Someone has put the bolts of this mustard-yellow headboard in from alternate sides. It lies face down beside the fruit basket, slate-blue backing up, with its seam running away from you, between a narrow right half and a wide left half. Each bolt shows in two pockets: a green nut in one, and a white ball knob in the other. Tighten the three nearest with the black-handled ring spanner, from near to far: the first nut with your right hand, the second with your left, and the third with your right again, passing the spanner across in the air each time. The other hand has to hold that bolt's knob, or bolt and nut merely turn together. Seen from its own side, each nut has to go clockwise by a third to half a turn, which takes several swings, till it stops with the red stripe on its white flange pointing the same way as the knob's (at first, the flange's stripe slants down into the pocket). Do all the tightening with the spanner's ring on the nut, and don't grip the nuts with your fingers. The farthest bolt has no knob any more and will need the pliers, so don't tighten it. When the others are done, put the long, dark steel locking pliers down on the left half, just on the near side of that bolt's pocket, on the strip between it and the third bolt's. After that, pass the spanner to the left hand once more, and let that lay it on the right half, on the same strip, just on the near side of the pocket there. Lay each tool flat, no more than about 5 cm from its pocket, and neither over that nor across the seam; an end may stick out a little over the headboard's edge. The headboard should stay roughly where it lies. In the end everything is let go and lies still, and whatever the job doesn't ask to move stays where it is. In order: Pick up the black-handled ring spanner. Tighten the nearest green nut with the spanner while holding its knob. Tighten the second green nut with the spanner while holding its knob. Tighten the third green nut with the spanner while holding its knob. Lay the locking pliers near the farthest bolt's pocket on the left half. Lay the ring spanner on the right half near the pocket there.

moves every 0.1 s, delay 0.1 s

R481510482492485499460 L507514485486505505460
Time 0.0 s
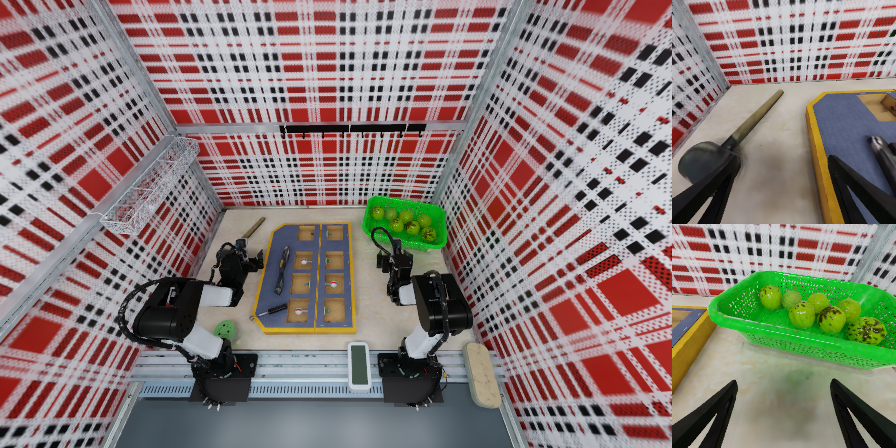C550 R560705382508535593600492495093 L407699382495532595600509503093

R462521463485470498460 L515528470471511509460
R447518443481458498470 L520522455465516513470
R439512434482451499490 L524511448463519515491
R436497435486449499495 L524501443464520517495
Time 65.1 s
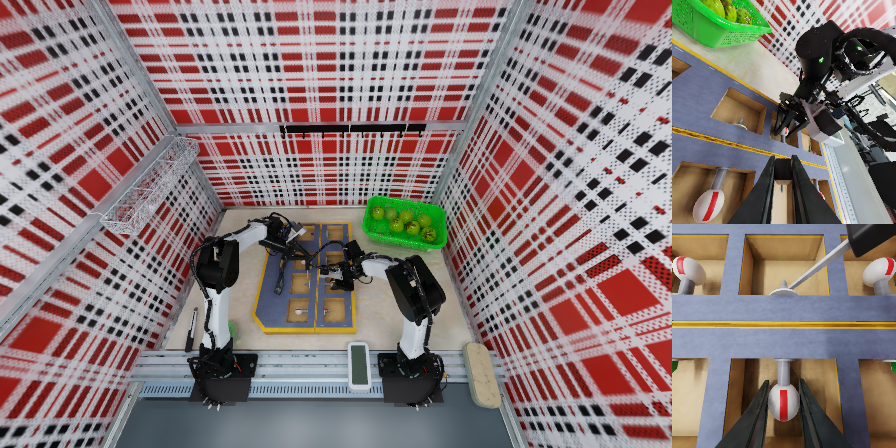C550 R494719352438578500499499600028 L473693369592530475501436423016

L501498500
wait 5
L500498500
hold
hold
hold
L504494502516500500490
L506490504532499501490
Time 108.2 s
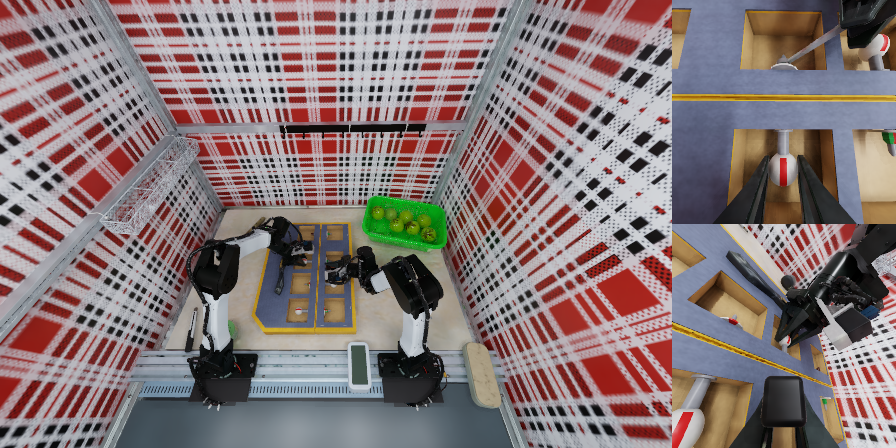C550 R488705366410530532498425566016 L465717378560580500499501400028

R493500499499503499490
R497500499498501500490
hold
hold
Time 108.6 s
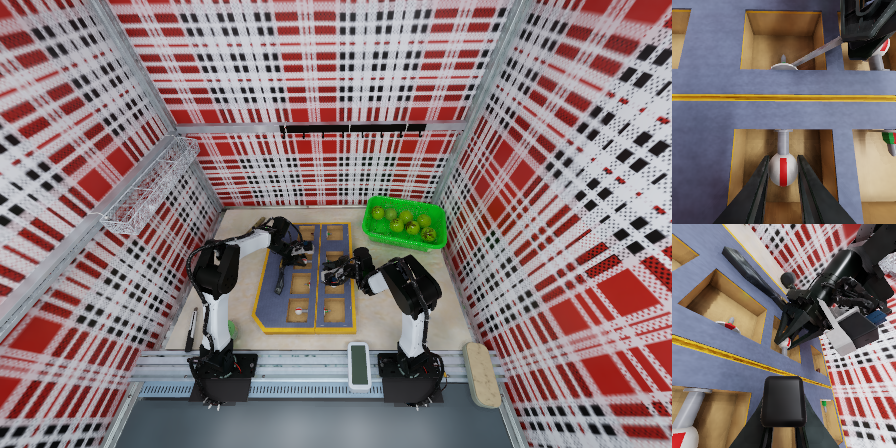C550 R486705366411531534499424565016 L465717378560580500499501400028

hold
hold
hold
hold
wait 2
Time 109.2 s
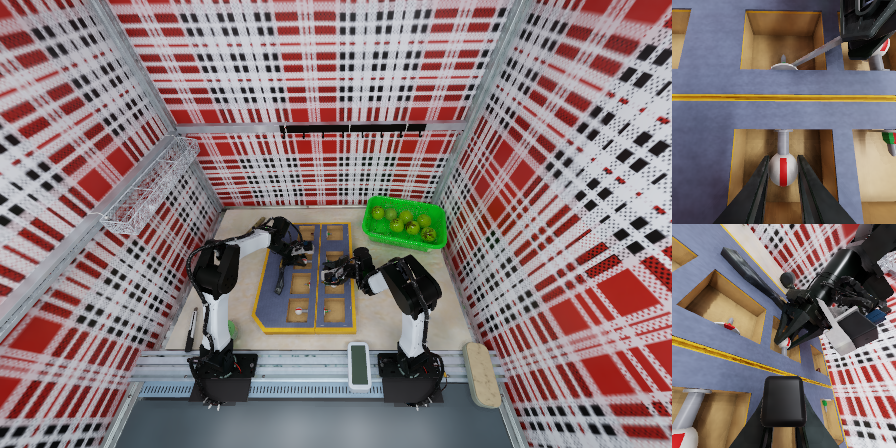C550 R486705367411531534499425566016 L465717378560580500499501400028

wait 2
R500500498
R500500498
hold
R503503497485501498490
R505506496471501496490
R506502497462501496490
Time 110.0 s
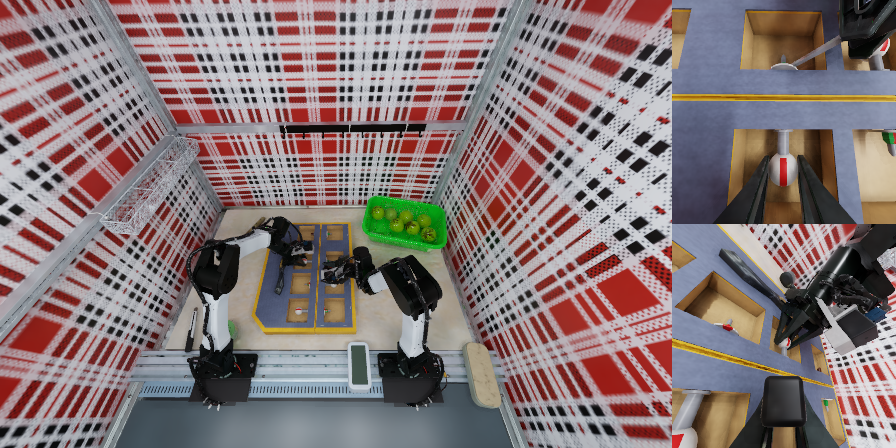C550 R486704367412534533500430572016 L465717378560580500499501400028

R507501495458499497490
R508508494456499498490
R508515493454499498490
R509514494454498499490
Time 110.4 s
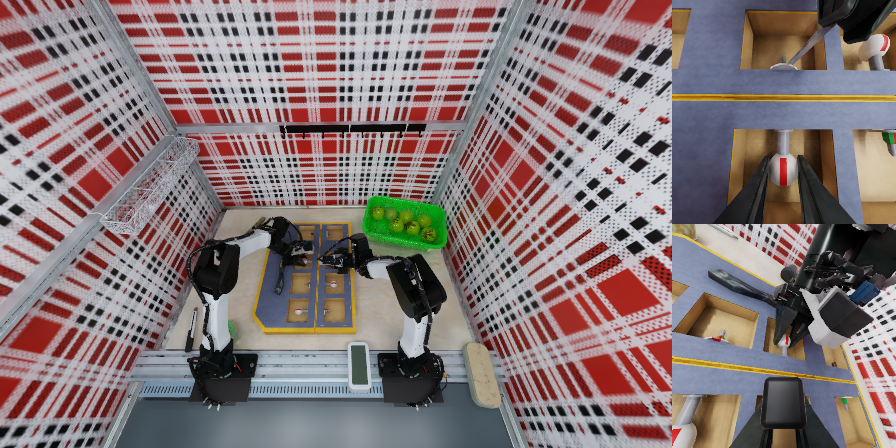C550 R485701372413544521500456590015 L465717378560580500499501400028

R509512494454499499490
R508511494454499499490
R508510494455499499490
R509510494454499499490
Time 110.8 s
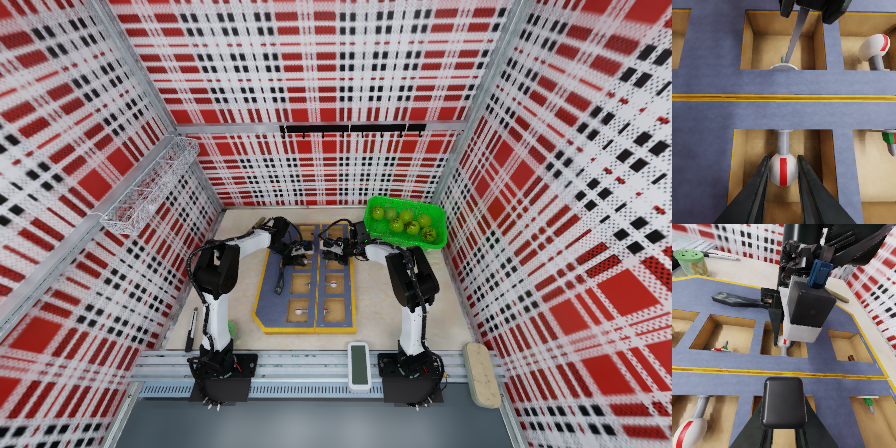C550 R485700376413548508500484599015 L465717378560580500499501400028

R509509493454500499490
R509508493454500500490
R509507493454500500490
R509507495454501500490
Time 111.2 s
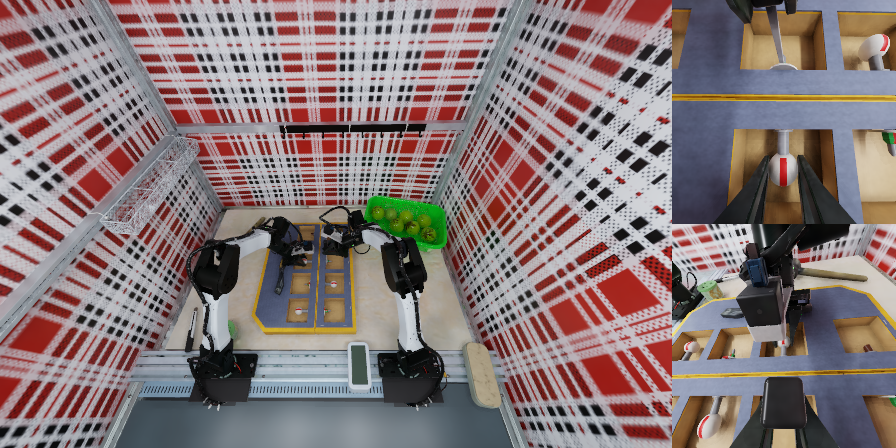C550 R485701381413548492500516599015 L465717378560580500499501400028

R509506496455501500490
R507508503464501501490
R505509510474501502490
R506503509493501503490
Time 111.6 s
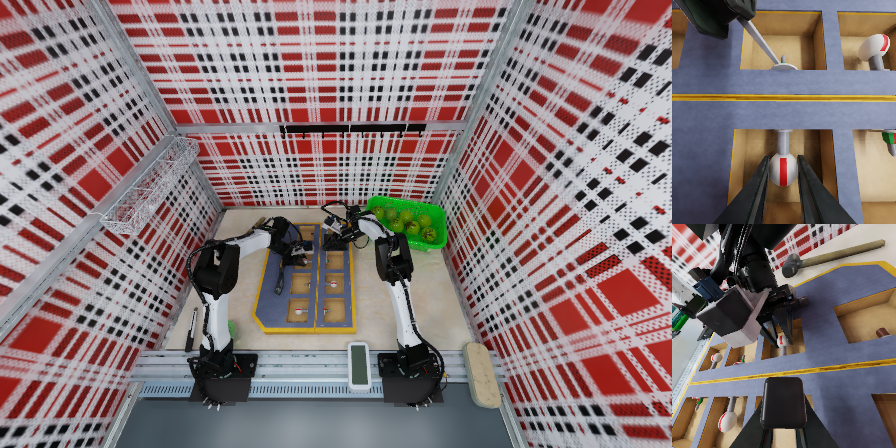C550 R485703386413543477501548588015 L465717378560580500499501400028

R507497509510501503490
R510496503515500503490
R512496500515500501490
R514496499512500500490
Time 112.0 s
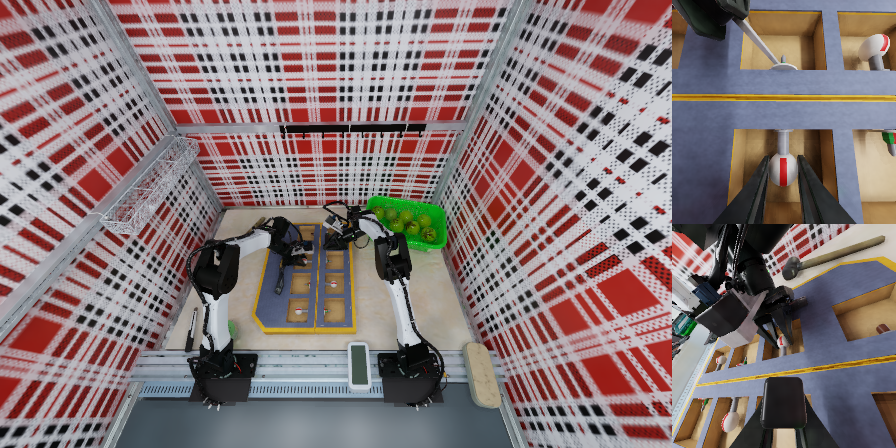C550 R486702386412541478500547588015 L465717378560580500499501400028

R515497498508500499490
R516494501506501498490
R515490503504501498490
R512496501502501498490
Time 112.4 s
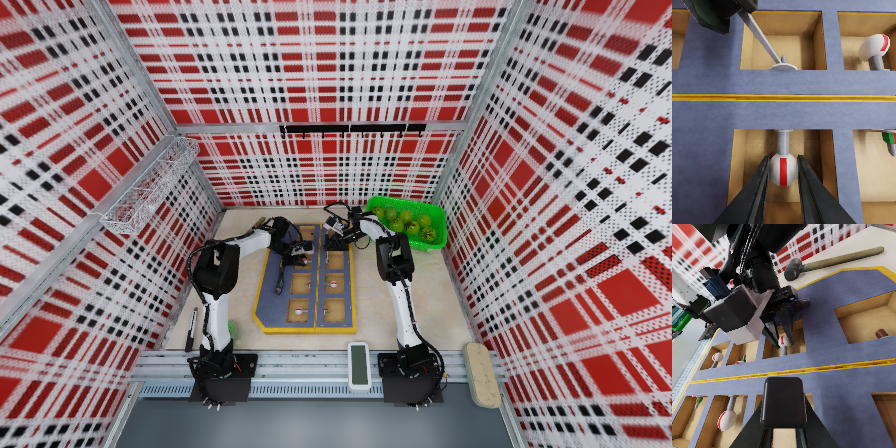C550 R486702385411542479498542591016 L465717378560580500499501400028

R510502500500501499490
R509502500
R510501501
R510501501
R510501501
R510501501
R510501501
R508501500
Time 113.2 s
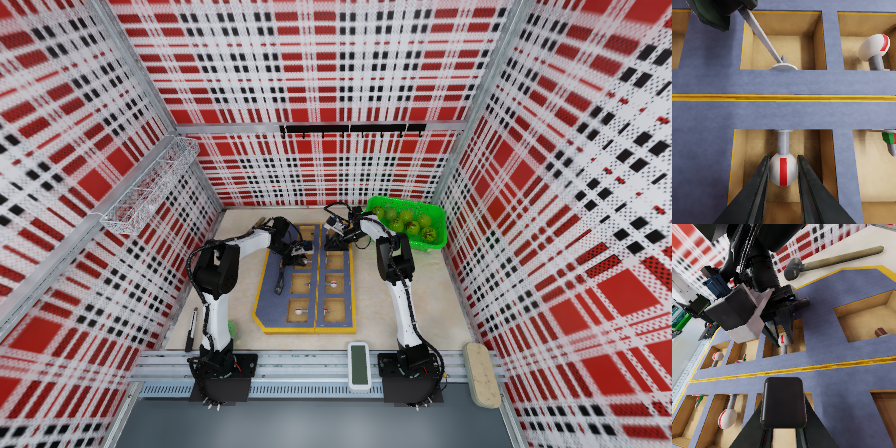C550 R487702385411542480499542591016 L465717378560580500499501400028

R507501500
R505501499
R502500500
hold
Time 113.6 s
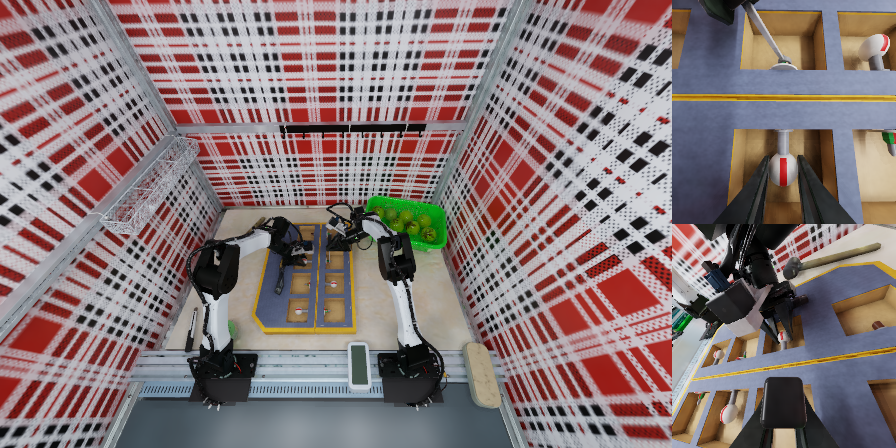C550 R489703385411542480500543590016 L465717378560580500499501400028

hold
hold
hold
hold
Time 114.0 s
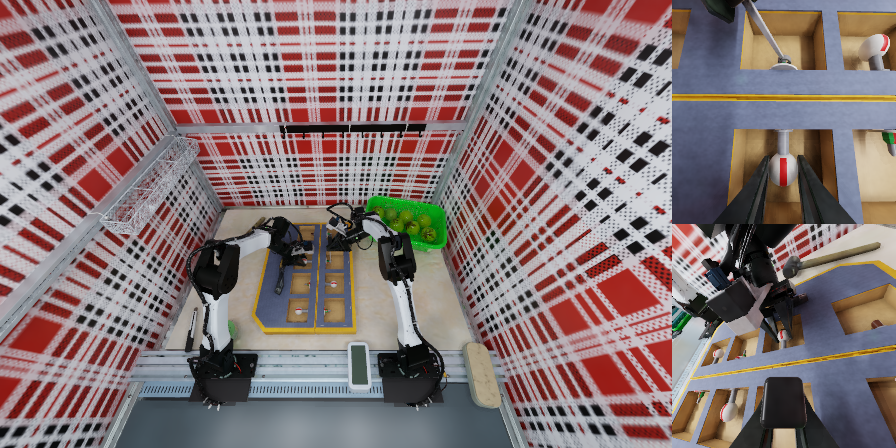C550 R489703385412542480500542591016 L465717378560580500499501400028

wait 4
R496493508517500500490
R493488515533500500490
R492484510542501501490
R491483508546501502490
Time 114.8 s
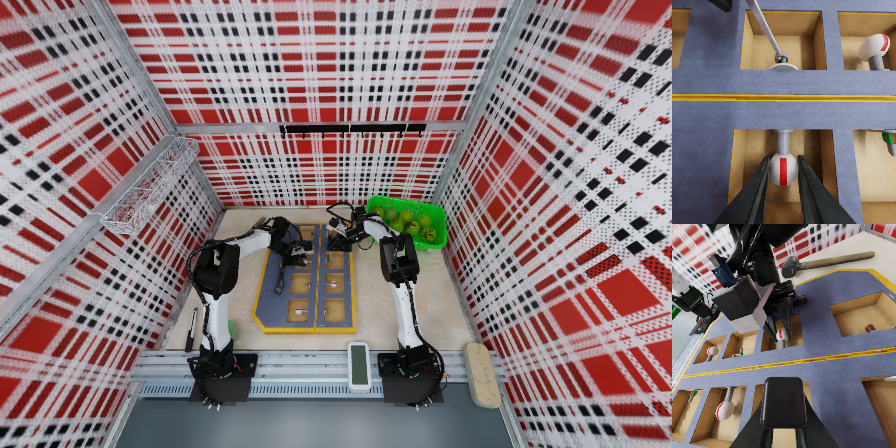C550 R490701384412546485501531595015 L465717378560580500499501400028

R492484507546501503490
R493483506546501504490
R494483505546501505490
R494482505547501505490
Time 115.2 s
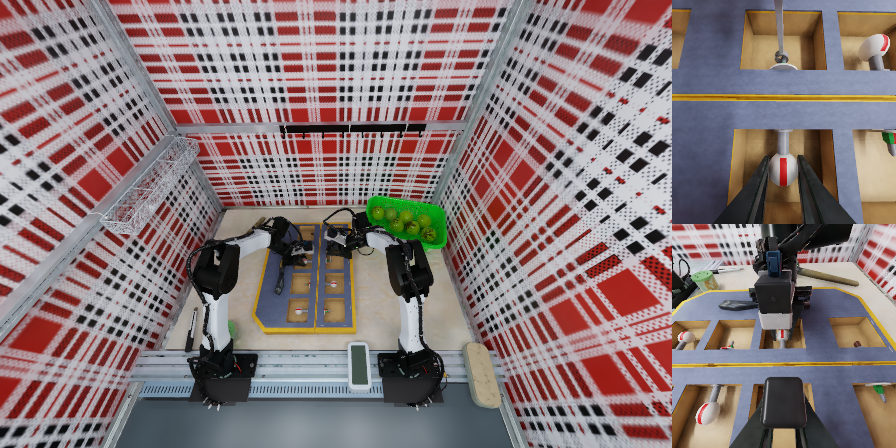C550 R489700378413549504500493600016 L465717378560580500499501400028

R494481504547502505490
R493480504547502505490
R493481499546500506490
R492481495544498506490
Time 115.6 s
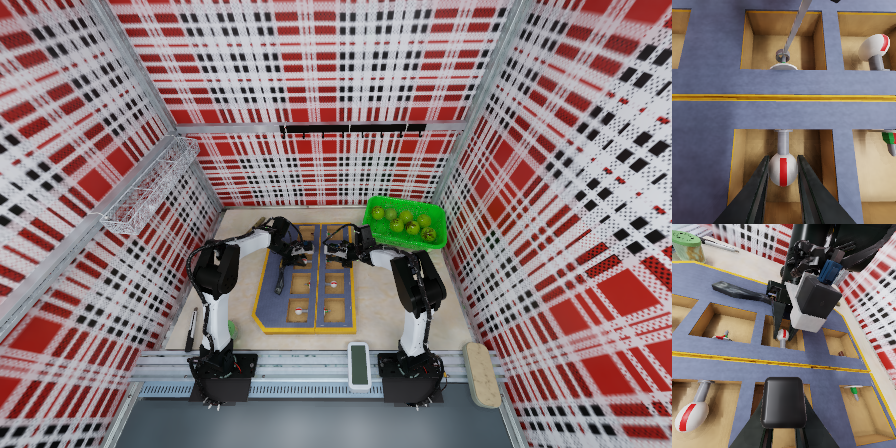C550 R490700373413546518500465594016 L465717378560580500499501400028

R498495491533495507490
R504508488522492508490
R503505494512494507490
R500501497504496504490
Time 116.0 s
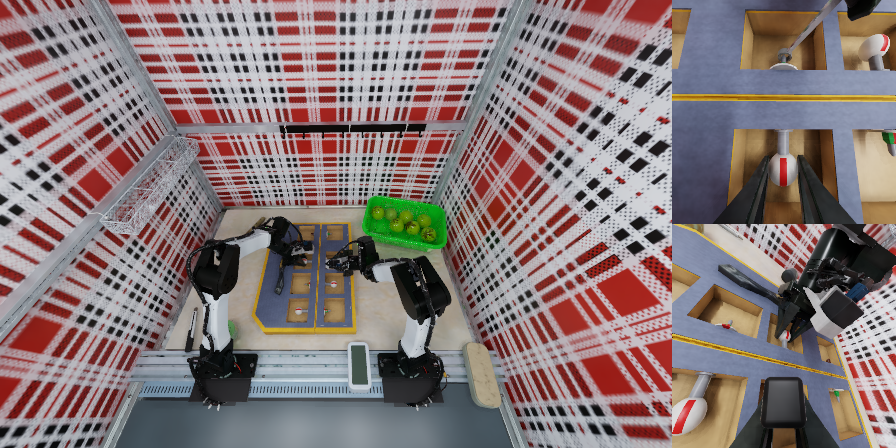C550 R491702369411538526499442581016 L465717378560580500499501400028

R496500499501497503490
R495502499500497502490
R496502499500497502490
R495502499500497502490
R495502499500497502490
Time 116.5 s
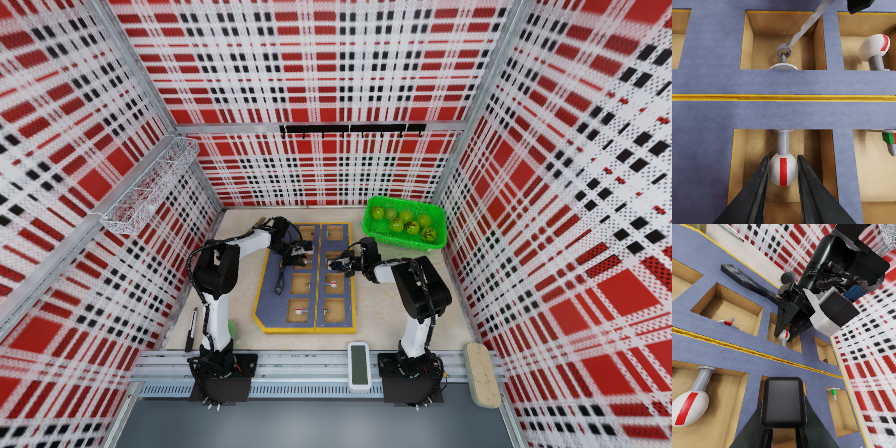C550 R492702369411537526499440580016 L465717378560580500499501400028

R496502499500498502490
R496501499500498502490
R496501500
R497500500
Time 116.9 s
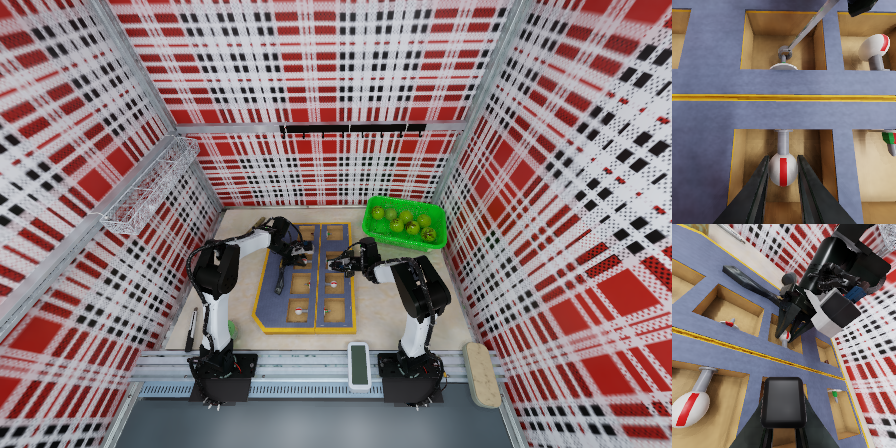C550 R491702369410536525498440580016 L465717378560580500499501400028

R497500500
hold
hold
hold
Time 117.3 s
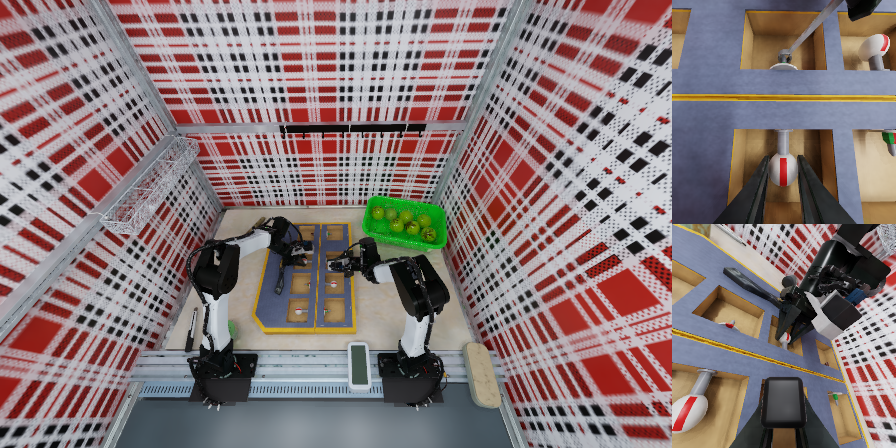C550 R491702369409535524498440580016 L465717378560580500499501400028

hold
R497499499500499501490
R494497497
R493498499500500500490
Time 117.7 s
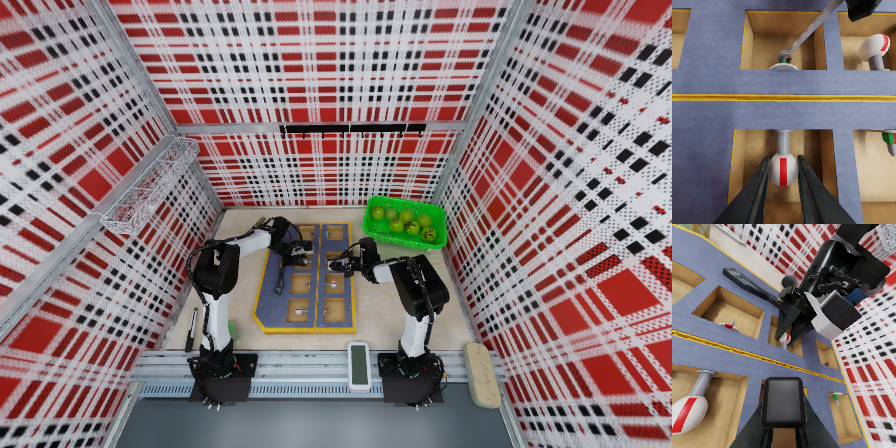C550 R490702369409535524499440580016 L465717378560580500499501400028

R492499501500502499490
R491500502501503498490
R490501502501504498490
R489501501502504498490
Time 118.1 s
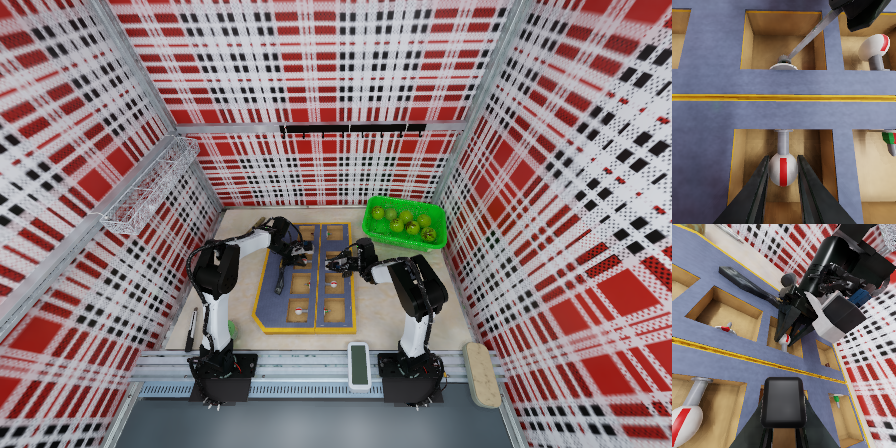C550 R488703369411536526499440580016 L465717378560580500499501400028

R488500499502503498490
R494500499
R499500499500500500490
hold
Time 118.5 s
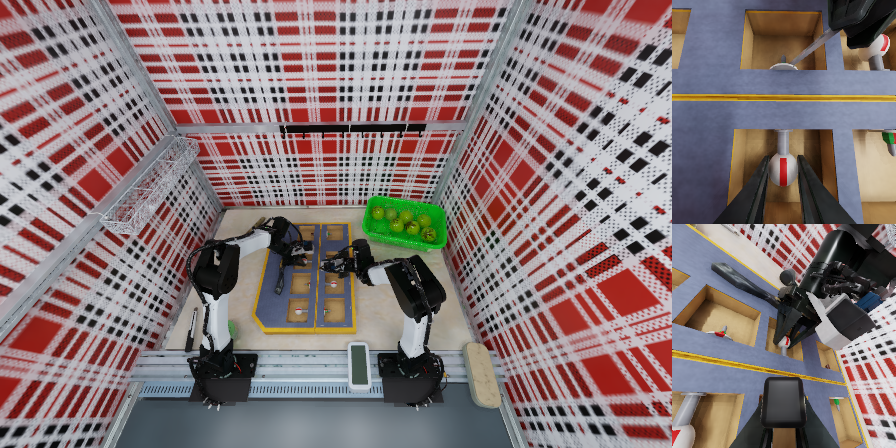C550 R486703369412538529500439579016 L465717378560580500499501400028

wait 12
R503509495484500497490
R506519492468500495490
R506516494459500495490
R507514494454500495490
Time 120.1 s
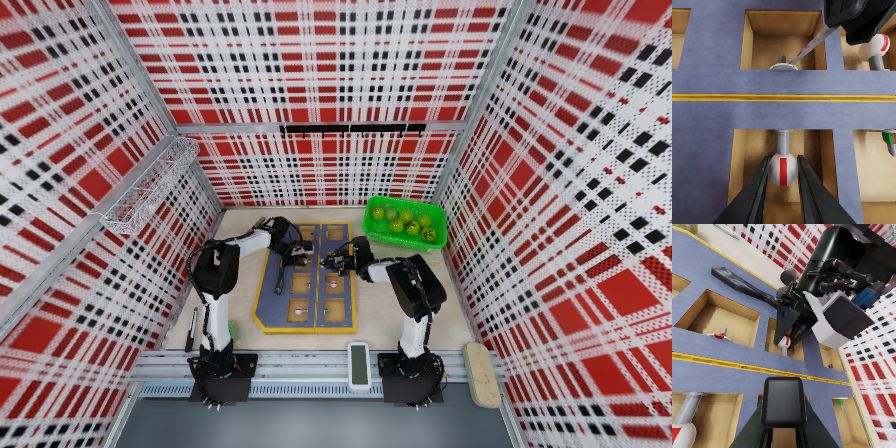C550 R486702370412540525500447585016 L465717378560580500499501400028

R507513494453500495490
R507512495454500495490
R507512494454500496490
R507511494454500496490
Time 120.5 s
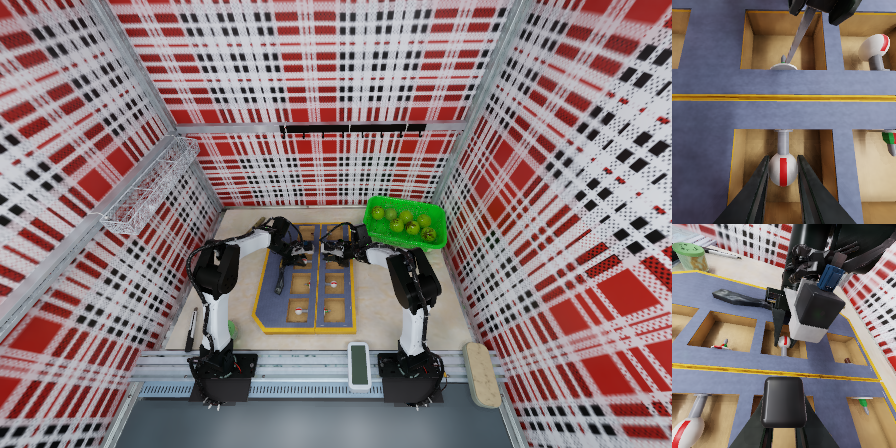C550 R486700375412546510499477597016 L465717378560580500499501400028

R507510494454500496490
R508509493454500496490
R508509492454500496490
R508508491454500496490
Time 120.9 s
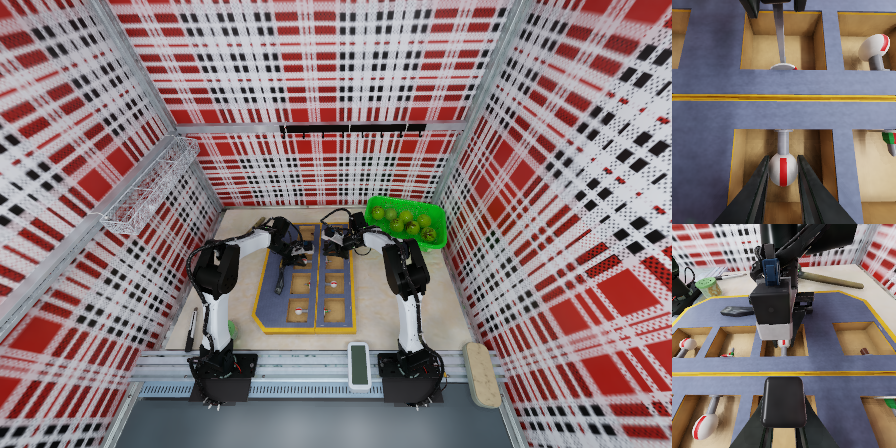C550 R486700381412547493499513599016 L465717378560580500499501400028

R508508493454501496490
R508507494456501497490
R506508502466501498490
R504510509475501499490
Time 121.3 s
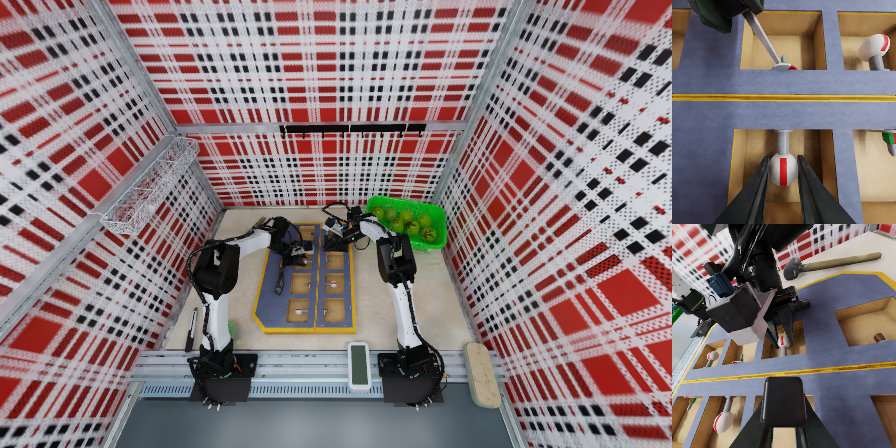C550 R486702385412543479499543590016 L465717378560580500499501400028

R505504508492501499490
R506497508509500499490
R508496502515500499490
R511496499516500498490
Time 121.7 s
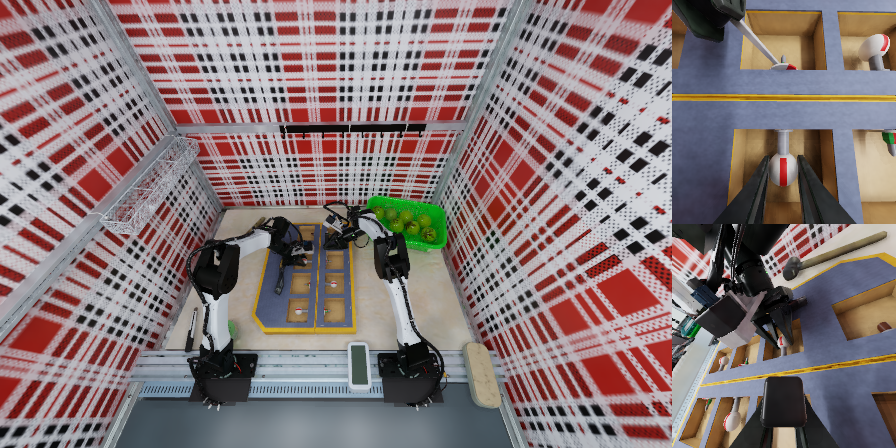C550 R486703386411540477499549587016 L465717378560580500499501400028

R513496497512500497490
R515497497508500496490
R514494499505501495490
R514490501504501495490
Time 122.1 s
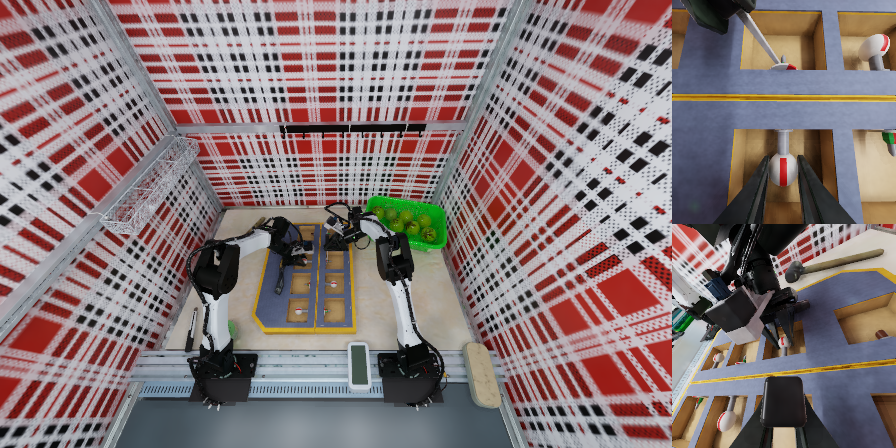C550 R486702385411540479497542591016 L465717378560580500499501400028

R512496500501501495490
R510502498500501495490
R510502499500501495490
R510502499500501495490
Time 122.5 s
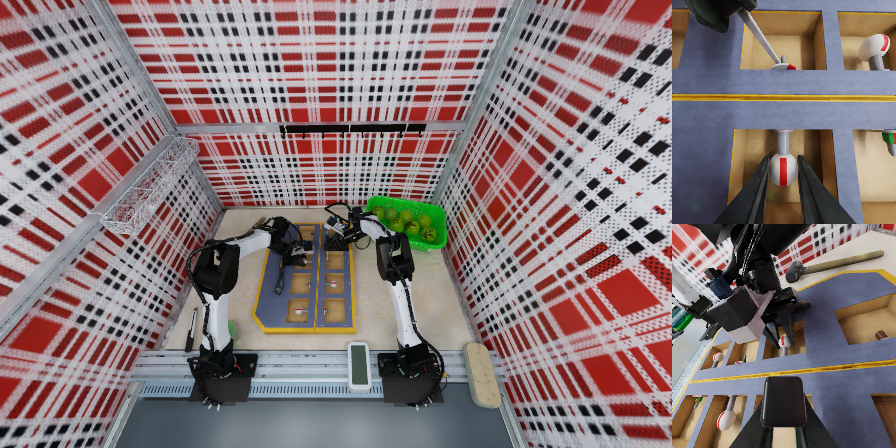C550 R486702385411540479497541591016 L465717378560580500499501400028

R510502498499501495490
R510502498499501495490
R510502498499501495490
R510502499500501495490
R508501499500501495490
R506501499500500496490
R503501499501500497490
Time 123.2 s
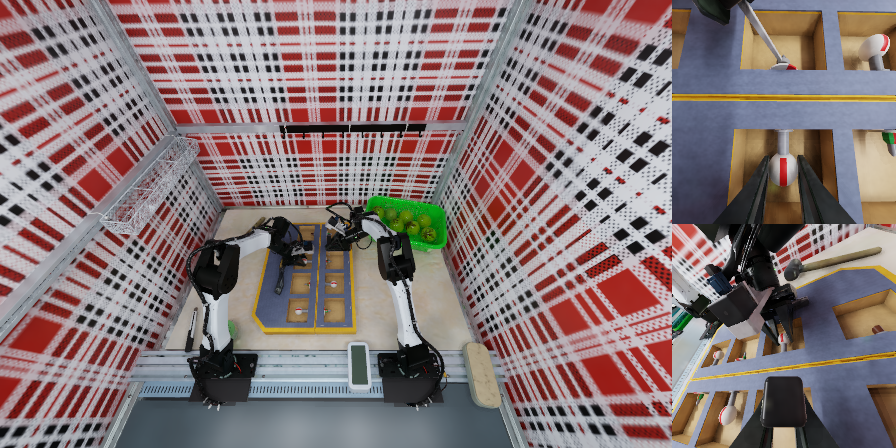C550 R488702385411542480499542591016 L465717378560580500499501400028

hold
hold
R499499499
R498499499
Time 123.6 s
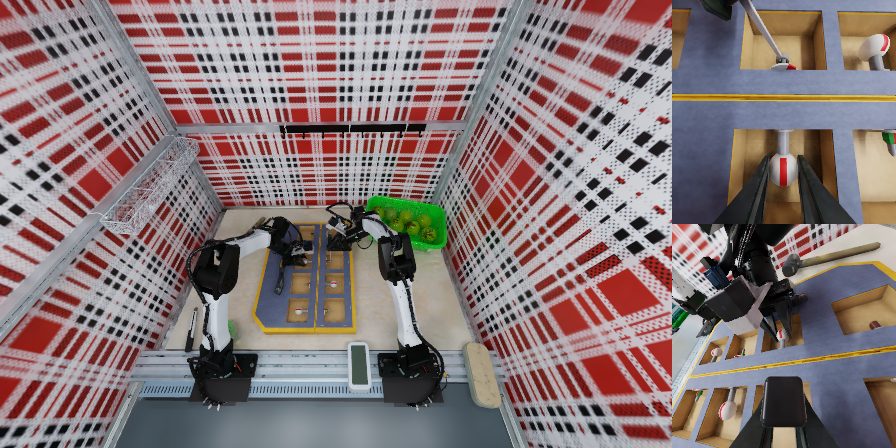C550 R489702385412544480500541591016 L465717378560580500499501400028

hold
R495493506515500501490
R492488514530501502490
R492485510539501502490
R491483509543502503490
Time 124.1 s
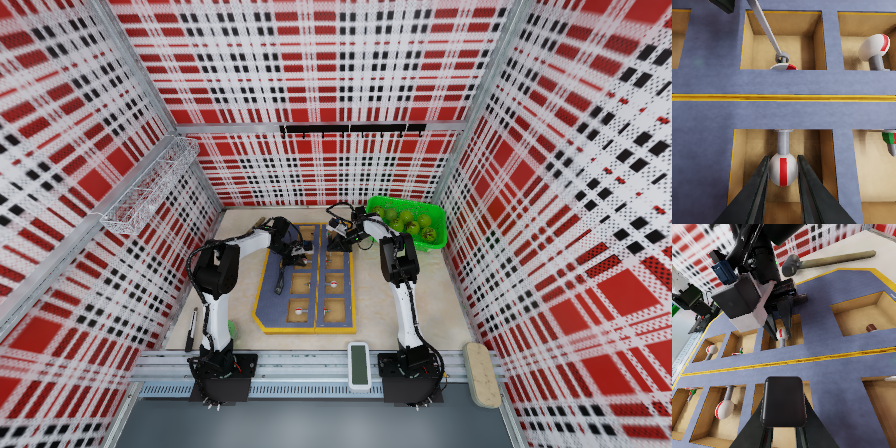C550 R490702384413546485500531595016 L465717378560580500499501400028

R491483507544501503490
R492483506543501504490
R492483506543501504490
R493483505544501504490
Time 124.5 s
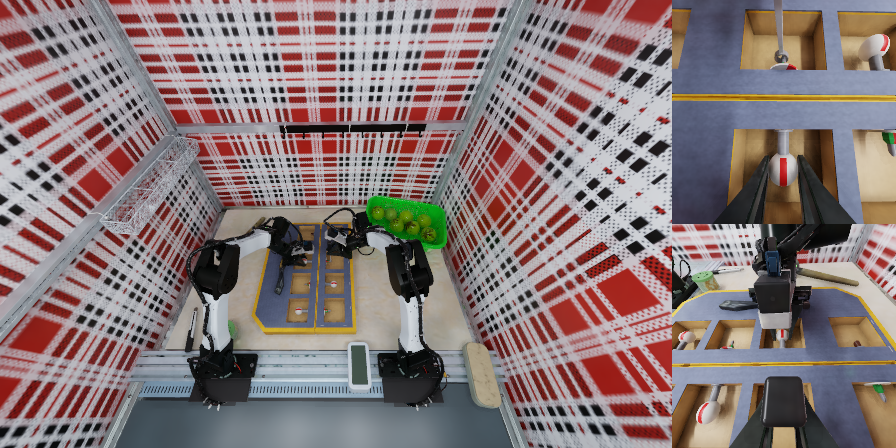C550 R490700379413549501500499600016 L465717378560580500499501400028

R493482504544501504490
R493481504545501504490
R492482500543500505490
R492482495541498506490
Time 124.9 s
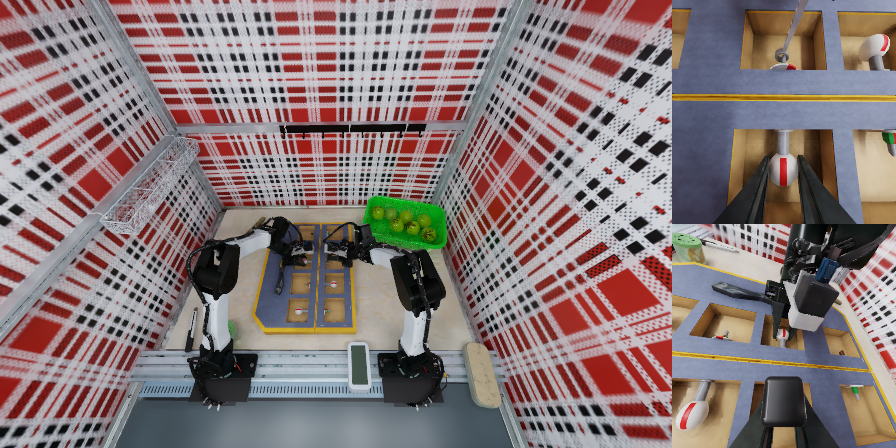C550 R490700373413546519500463593016 L465717378560580500499501400028

R498491492531495508490
R503501489521492509490
R501501495511494507490
R498500498503496504490
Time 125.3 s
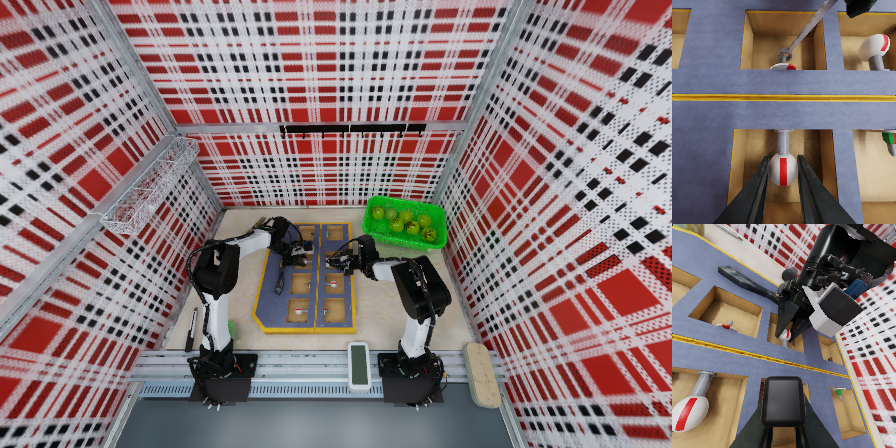C550 R491702369412540525499445584016 L465717378560580500499501400028

R495498501501497503490
R495499501500497503490
R495498501500497503490
R495499501500498503490
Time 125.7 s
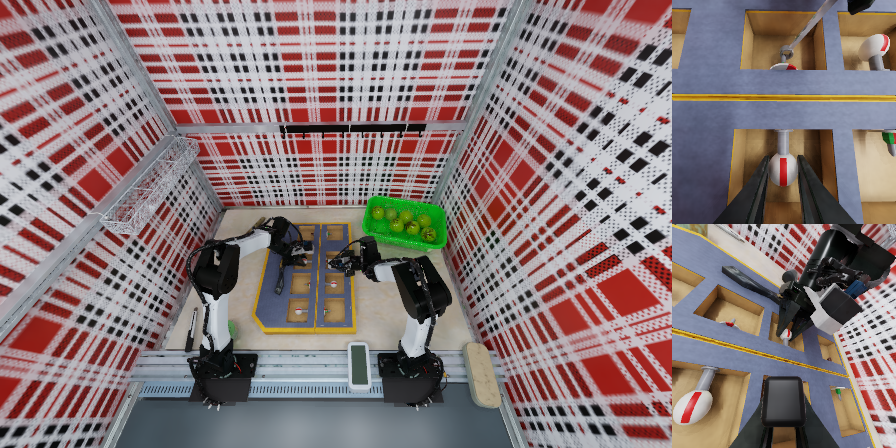C550 R492702369411538524499444583016 L465717378560580500499501400028

R495499502500498503490
R495499502500498502490
R495499502500498502490
R495499502
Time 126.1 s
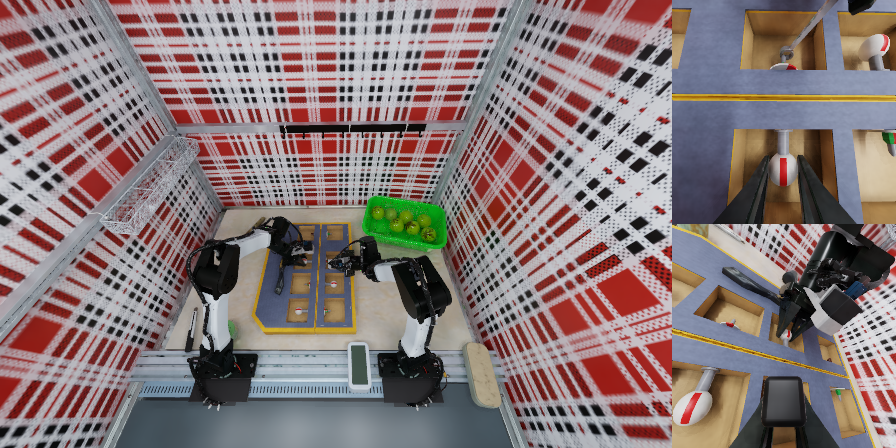C550 R492702369411538524499444583016 L465717378560580500499501400028

R496499501
R497499500
hold
hold
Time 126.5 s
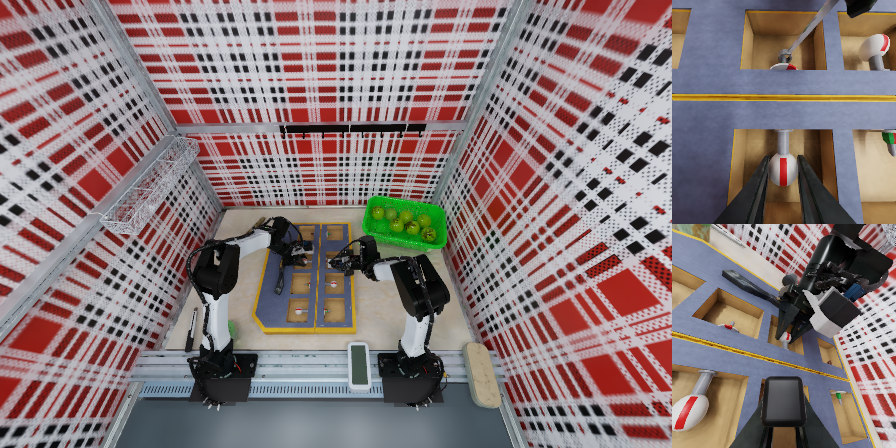C550 R491702369410536523498444583016 L465717378560580500499501400028

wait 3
R497499498500499501490
R494498496
R493499498500500500490
R493500500501502499490
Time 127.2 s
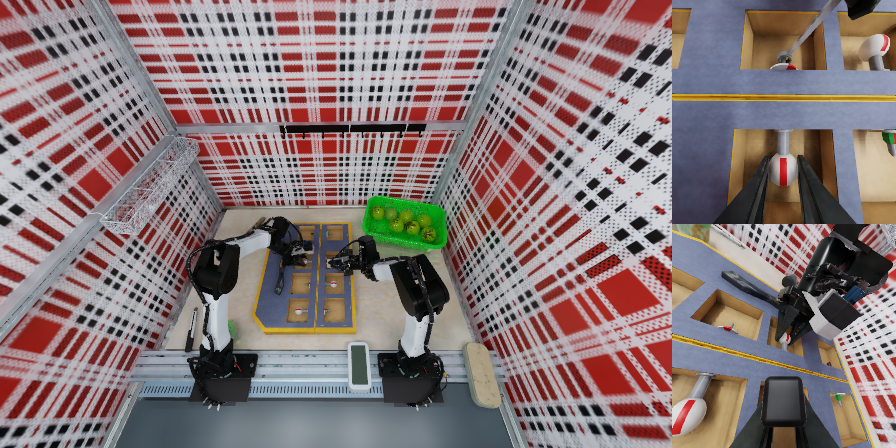C550 R490702369410536523498444583016 L465717378560580500499501400028

R492500501501503498490
R491501502501504498490
R490501501501503498490
R489500499501503498490
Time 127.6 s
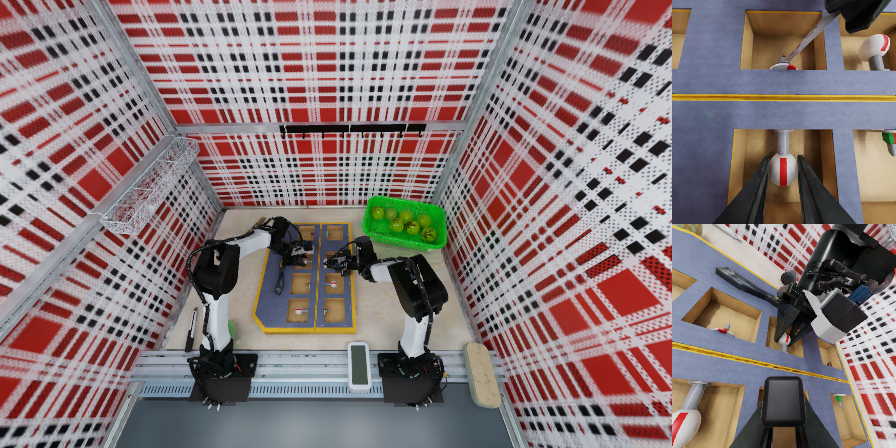C550 R488702370411538526499443582016 L465717378560580500499501400028

R493500499501501499490
R498500499
hold
hold
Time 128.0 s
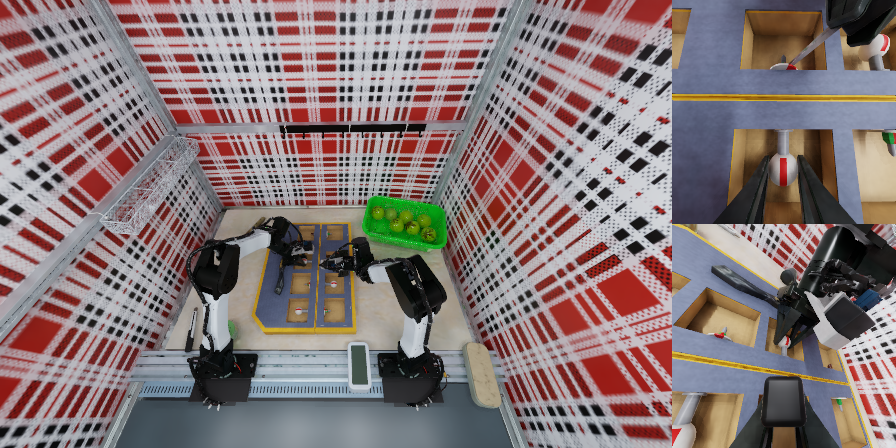C550 R486703369412539527500442582016 L465717378560580500499501400028

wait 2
R504509495483500498490
R507519492467500495490
R507515494457500495490
R508514493453499496490
R508513493453499496490
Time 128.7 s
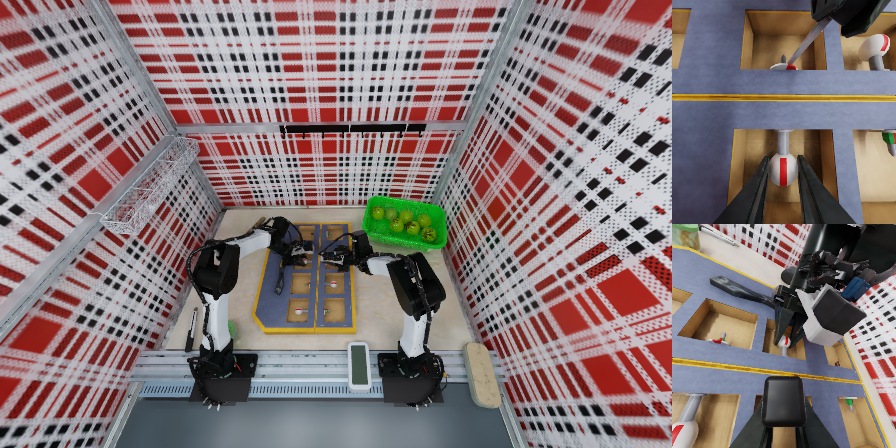C550 R486701373412545517500463593016 L465717378560580500499501400028

R508512493453500496490
R508511492453500497490
R508510492453500497490
R508510494454500497490
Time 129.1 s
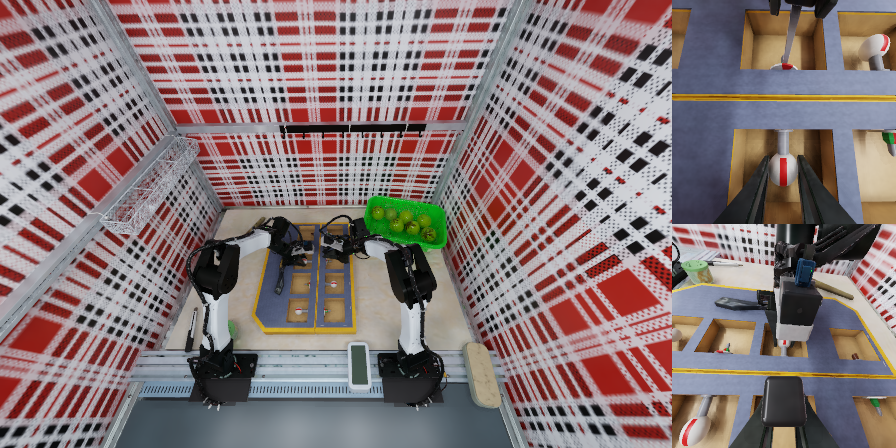C550 R486700377412548504500492600016 L465717378560580500499501400028

R508508496455500497490
R506508500463500498490
R505508505471500499490
R504503506486501499490
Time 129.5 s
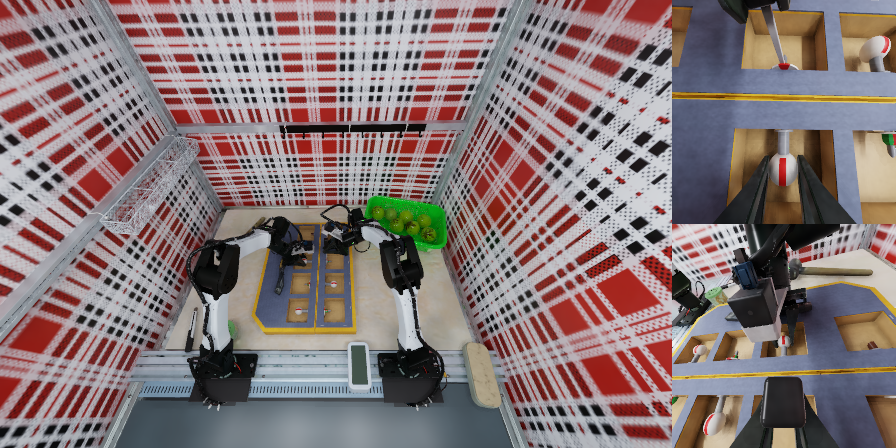C550 R486701382412547488499523597015 L465717378560580500501500400028

R504497508500502500490
R505496505509502500490
R506496505513502500490
R509497502514501500490
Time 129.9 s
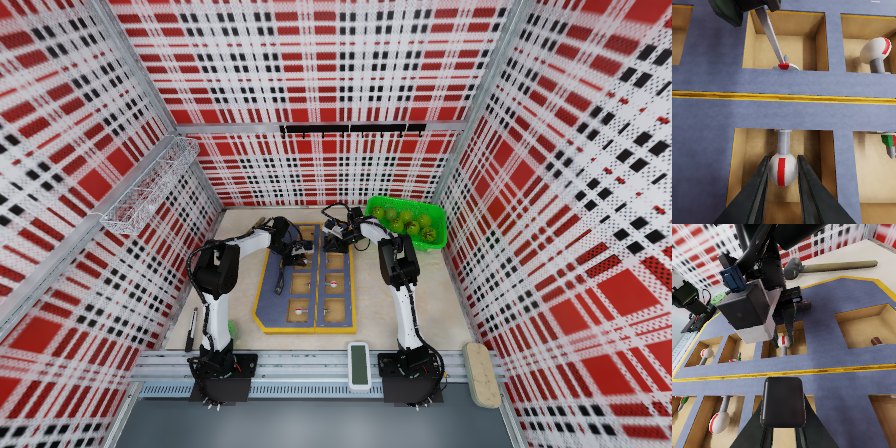C550 R486701383412546486499528596015 L465717378560580500502499400028

R511497499514501499490
R513498498511501498490
R515498496508501497490
R516496497504501497490
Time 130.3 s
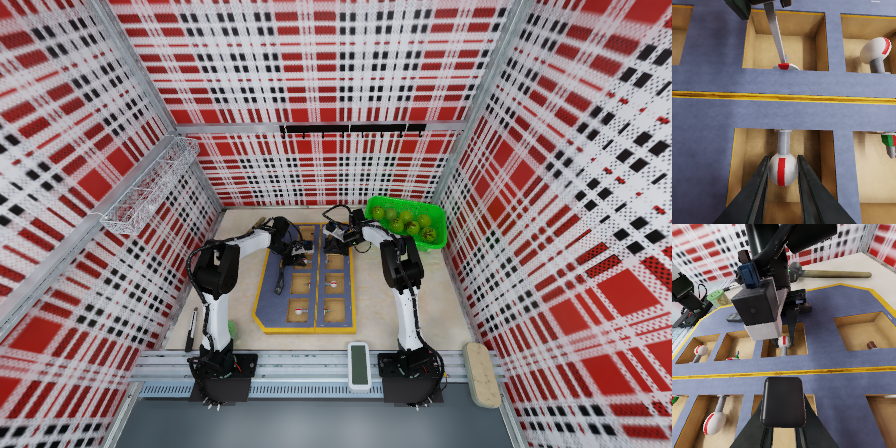C550 R486701382411545490499520598015 L465717378560580500502499400028

R517494497502500497490
R519491499502501498490
R521488501
R520488501502501498490
